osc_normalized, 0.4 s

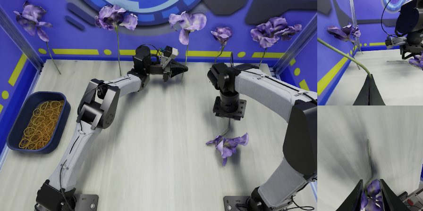R 305 -261 62, -2 -30 -95, -35 -89 29, 37. L 506 -99 106, -7 -100 2, -100 7 -2, 3. Camera -11 5 702, 50 1 -87, 1 -100 0

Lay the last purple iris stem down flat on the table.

[0.000, 0.001, -0.006, 0.004, 0.005, 0.007, 0.17, 0.005, 0.001, -0.001, 0.000, 0.000, 0.000, 1.00]
